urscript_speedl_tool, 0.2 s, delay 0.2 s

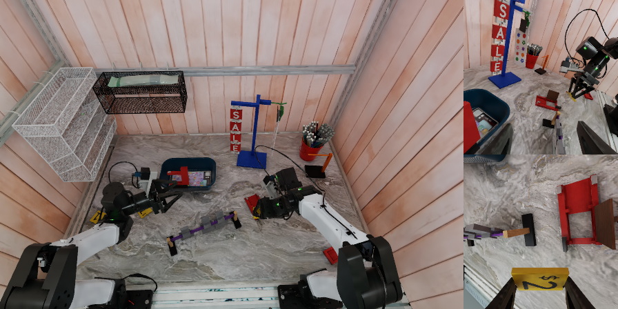R 105 783 373, -51 84 18, 85 46 24, 49. L -190 677 408, 90 4 43, 42 -33 -84, 66. Camera 893, 0 77 64, 100 0 0

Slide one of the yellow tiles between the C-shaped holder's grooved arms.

speedl(in_tool([0.032, -0.059, 0.011, 0.19, 0.22, -0.60]), a=5) # right
rq_move(133) # right
speedl(in_tool([0.003, -0.002, 0.002, 0.00, 0.01, 0.01]), a=5) # left
rq_move(69) # left
